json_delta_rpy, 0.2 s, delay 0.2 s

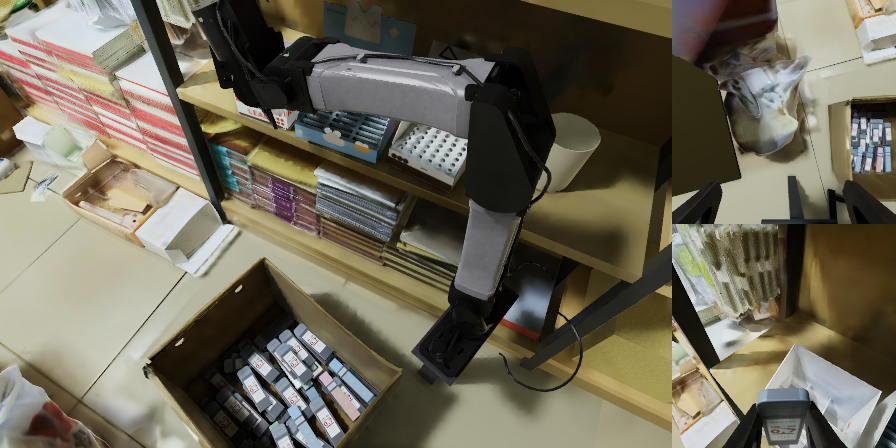R 504 -310 644, 80 -51 -31, -53 -85 2, 31. L 276 361 644, 45 0 -89, 0 -100 0, 92. Camera -9 24 1023, 39 -40 -83, -72 -69 0

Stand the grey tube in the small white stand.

{"right": {"position": {"x": 1.0, "y": -1.1, "z": -4.8}, "rotation": {"roll": -0.1, "pitch": 0.1, "yaw": 0.1}, "grip": 0.00}}
